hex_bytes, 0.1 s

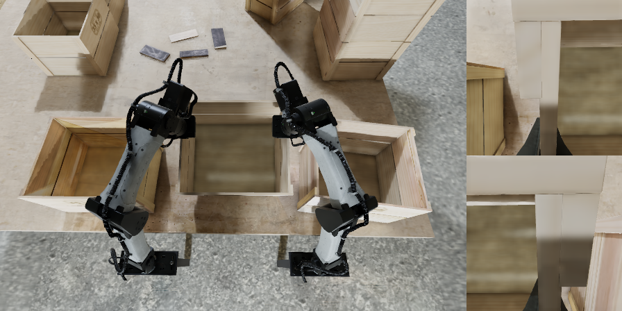R 169 675 399, 2 91 41, 100 -2 -1, 7. L -160 676 399, 2 91 42, 100 -2 -1, 7. Camera 952, 0 91 41, 100 0 0

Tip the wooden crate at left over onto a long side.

8617F88027F48377FFFFF87D7F17F480D84E80BFFF
